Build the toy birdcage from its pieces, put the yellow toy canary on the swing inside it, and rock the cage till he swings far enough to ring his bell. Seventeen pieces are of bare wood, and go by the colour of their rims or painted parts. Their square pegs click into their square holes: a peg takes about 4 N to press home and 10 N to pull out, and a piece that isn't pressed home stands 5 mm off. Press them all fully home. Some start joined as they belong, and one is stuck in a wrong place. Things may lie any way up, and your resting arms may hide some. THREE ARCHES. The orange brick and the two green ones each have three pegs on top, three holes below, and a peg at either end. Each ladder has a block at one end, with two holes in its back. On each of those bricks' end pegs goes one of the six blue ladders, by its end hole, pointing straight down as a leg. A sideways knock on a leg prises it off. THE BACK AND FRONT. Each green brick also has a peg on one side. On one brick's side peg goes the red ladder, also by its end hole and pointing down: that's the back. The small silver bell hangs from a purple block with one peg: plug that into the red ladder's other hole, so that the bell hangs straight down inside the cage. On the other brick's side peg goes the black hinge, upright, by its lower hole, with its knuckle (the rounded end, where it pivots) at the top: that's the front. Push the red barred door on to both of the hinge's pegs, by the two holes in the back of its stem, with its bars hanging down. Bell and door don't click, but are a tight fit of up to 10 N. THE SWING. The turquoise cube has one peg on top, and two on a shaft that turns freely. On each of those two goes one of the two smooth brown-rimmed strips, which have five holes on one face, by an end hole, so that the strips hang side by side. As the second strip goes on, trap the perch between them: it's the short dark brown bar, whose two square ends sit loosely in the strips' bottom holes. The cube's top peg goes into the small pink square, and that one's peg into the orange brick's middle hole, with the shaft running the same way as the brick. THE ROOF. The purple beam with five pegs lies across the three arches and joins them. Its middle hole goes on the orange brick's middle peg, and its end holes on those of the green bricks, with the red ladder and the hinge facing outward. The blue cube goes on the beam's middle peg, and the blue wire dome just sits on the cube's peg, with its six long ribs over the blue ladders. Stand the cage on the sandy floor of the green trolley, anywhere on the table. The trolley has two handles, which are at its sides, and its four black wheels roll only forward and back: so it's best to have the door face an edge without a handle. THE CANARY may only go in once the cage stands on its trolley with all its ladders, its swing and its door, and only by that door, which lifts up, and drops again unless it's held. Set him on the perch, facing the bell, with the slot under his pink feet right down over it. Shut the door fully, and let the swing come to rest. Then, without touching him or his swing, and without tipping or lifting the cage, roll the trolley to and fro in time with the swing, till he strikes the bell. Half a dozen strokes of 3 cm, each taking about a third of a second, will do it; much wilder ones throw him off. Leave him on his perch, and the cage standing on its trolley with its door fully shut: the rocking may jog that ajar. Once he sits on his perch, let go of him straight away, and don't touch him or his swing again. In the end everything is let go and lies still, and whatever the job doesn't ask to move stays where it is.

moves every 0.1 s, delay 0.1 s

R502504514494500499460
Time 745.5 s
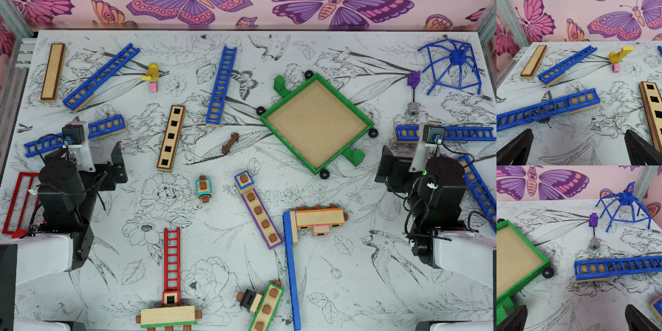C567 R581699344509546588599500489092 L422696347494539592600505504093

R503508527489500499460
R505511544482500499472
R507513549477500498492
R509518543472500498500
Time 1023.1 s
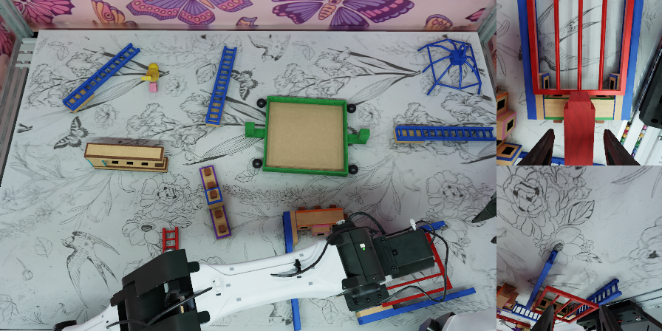C567 R607695301473596494565513425043 L549698280527596506527499404050

L475460517504459494500
L471472519503453494500
L469485521503450495500
L467500522503448496500
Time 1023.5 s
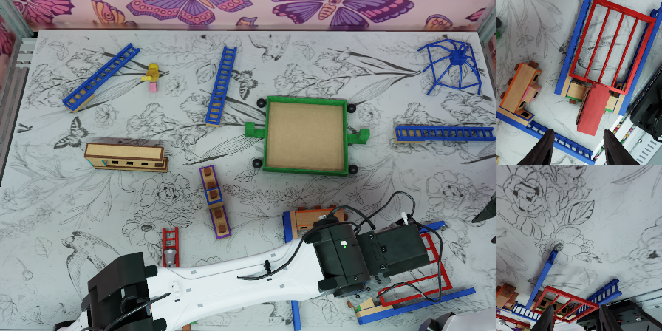C567 R607695301473596494565513425043 L543686284530594519558498419050

L467509522504447496500
L464521521505447497500
L463528521507447497500
L461533520510448497500
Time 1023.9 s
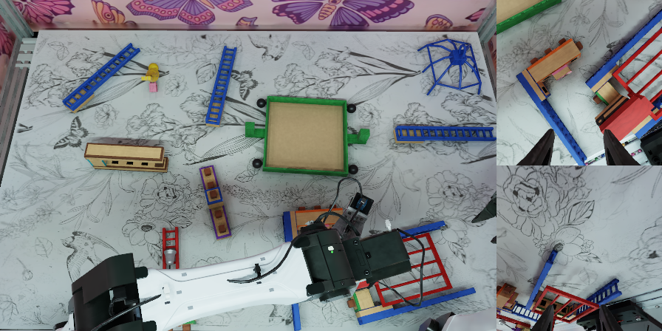C567 R607695301473596494565513425043 L533690290517593533589500455050

L460535520513449497500
L470534522512461497500
L480534524511472498500
L489526520508484499500
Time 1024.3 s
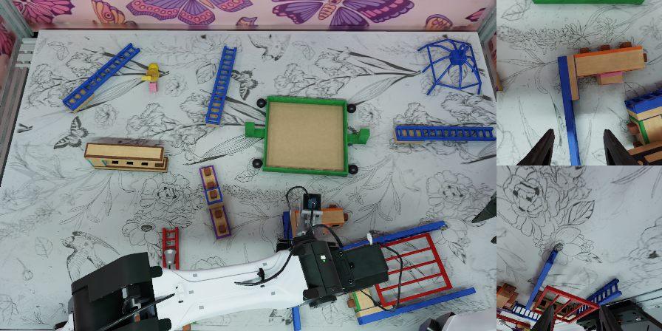C567 R607695301473596494565513425043 L523700294502589545600500495050

L492520514506490501500
L493514509504494503500
L494510506503496504500
L492511505502497505500
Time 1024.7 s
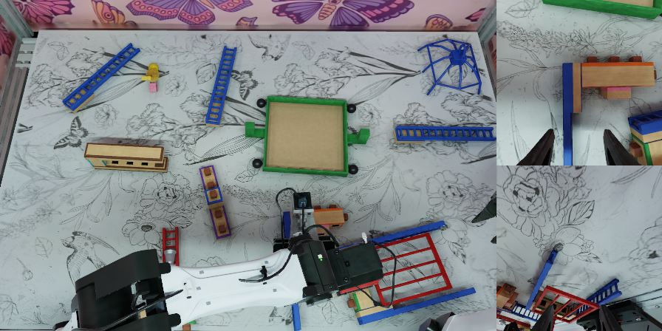C567 R607695301473596494565513425043 L523703297502588548600496504050

L492511505502497505500
L493509504502497505500
L494506503501498503500
L497501502
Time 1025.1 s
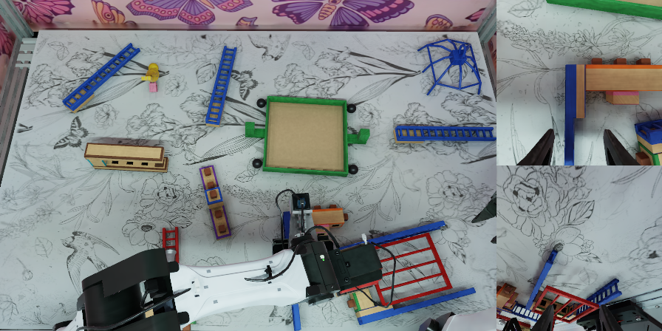C567 R607695301473596494565513425043 L522706297498587549600499506050

L498498501
L498498500
L499498499
hold
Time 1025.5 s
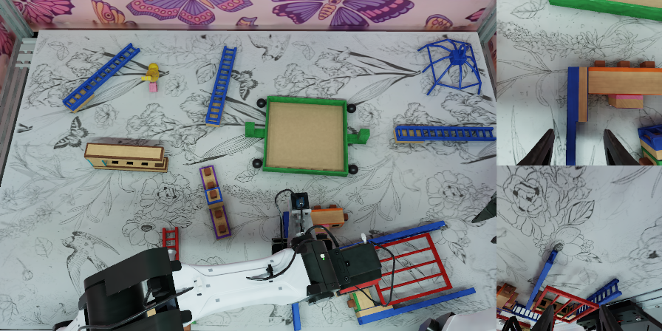C567 R607695301473596494565513425043 L521706298497587550600499507050

hold
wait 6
L501503503
L500508506
L500513508
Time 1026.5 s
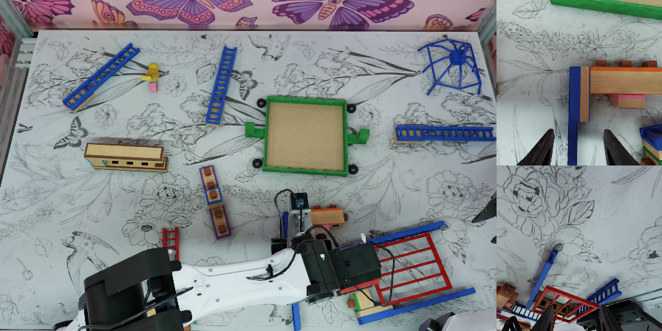C567 R607695301473596494565513425043 L521706298497587550600500507050

L500518509
L501516506
L502518505
L502520504
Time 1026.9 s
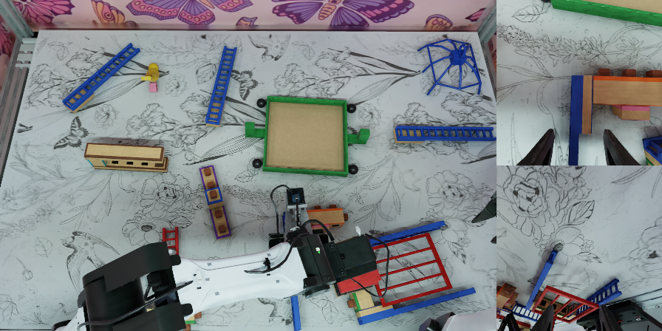C567 R607695301473596494565513425043 L520707301497586550600498508050

L500522504499502502500
L499520502499502503500
L499519502499502503500
L500519503
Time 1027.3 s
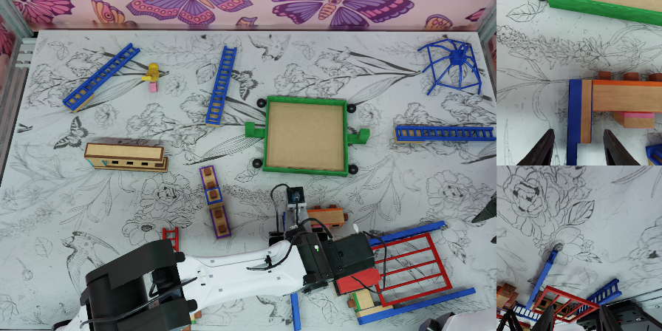C567 R607695301473596494565513425043 L520710302498586550600498508050

L499521504
L499521504
L498519502
L499515501
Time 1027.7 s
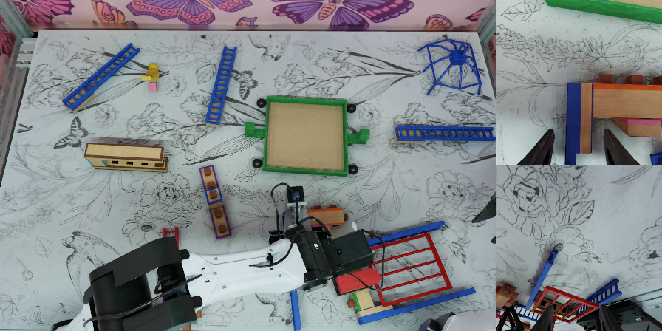C567 R607695301473596494565513425043 L520712303497586551600498508050

L499513500
L500513499
L499513499
L499513499
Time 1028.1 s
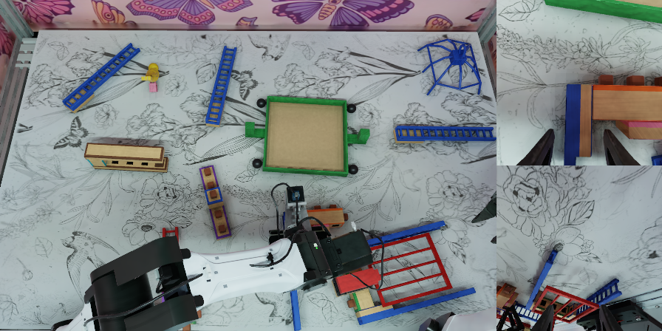C567 R607695301473596494565513425043 L521712304498586551600498507050

L499511499
L499507499
L500503500
hold
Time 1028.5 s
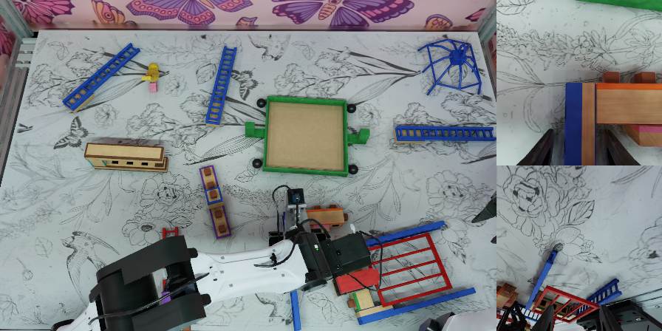C567 R607695301473596494565513425043 L520715303496586550600501506050

hold
hold
hold
L500500499500500500460
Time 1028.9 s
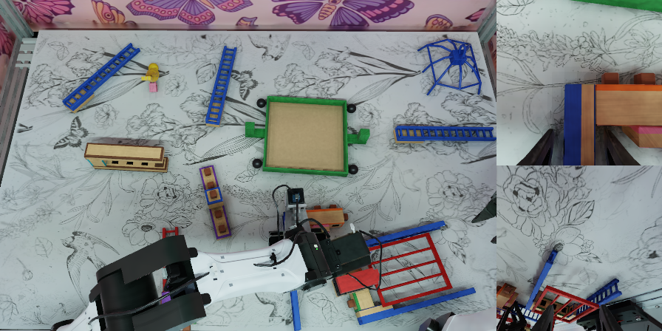C567 R607695301473596494565513425043 L520715304497586550600500506050

L500500499500500500460
L500500499500500500468
L500500500500500500477
L500500499500500500477
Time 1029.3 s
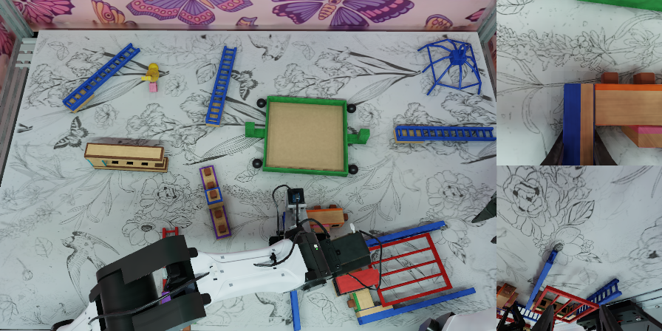C567 R607695301473596494565513425043 L520715304497587550600500506023

L500500499500500500477
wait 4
R500500500500500500511 L500495500
R500500500500500500511 L499491500
R500500500500500500507 L500479501
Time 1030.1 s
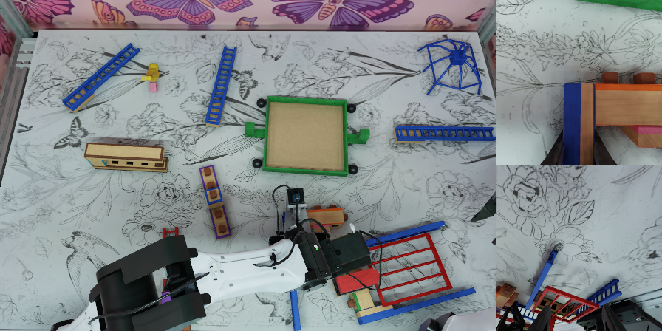C567 R607695301473596494565513425051 L520715304497587550600500506023

L501468501
L509458512498509492490
L519450524497518485490
L527438539501528476490
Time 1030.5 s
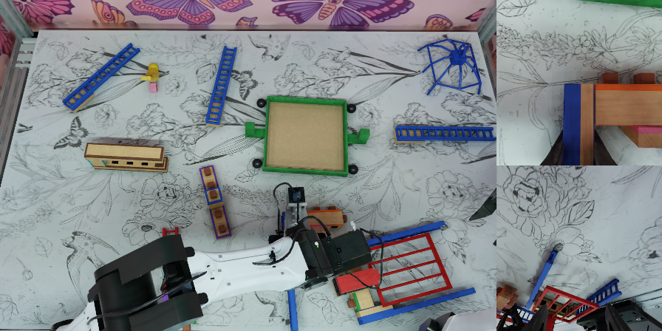C567 R607695301473596494565513425054 L520713304497588547600502503023

L532430547506535472490
R489493509503493500500 L535427546514540471490
R477486517505486501500 L539423544520542470490
R462476526509477502500 L537424542527543470490
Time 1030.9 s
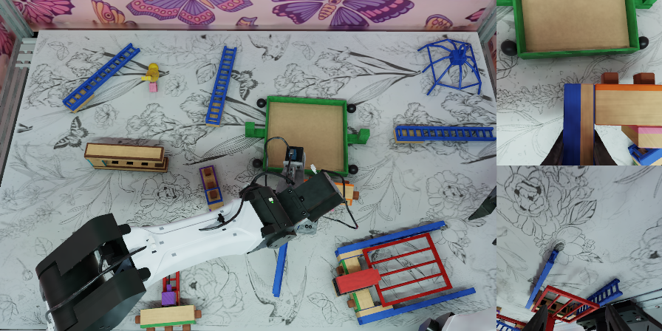C567 R605694302474596493567513427054 L522700317527586543596482477023

R454468531512472503500 L535422543532542470490
R447463530514470505500 L529422544538539471490
R443463527514469507500 L526421543543537471490
R440463522513469508500 L519422538547535471490
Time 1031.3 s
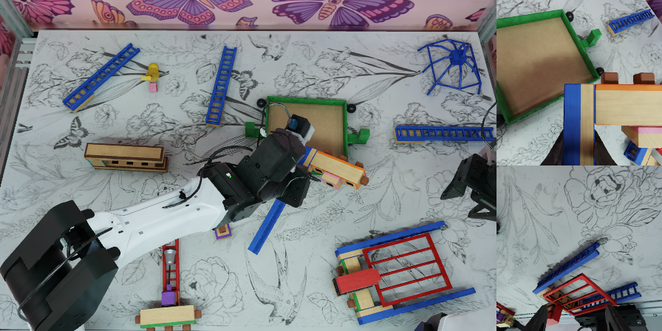C567 R591686312475597496585520452054 L525692330558570542577471443023

R439463519513470508500 L513421534551534472490
R437462516514471509500 L505425528554533474490
R437461514515472510500 L499431523556531476490
R437461515516474511500 L493444513555528479490
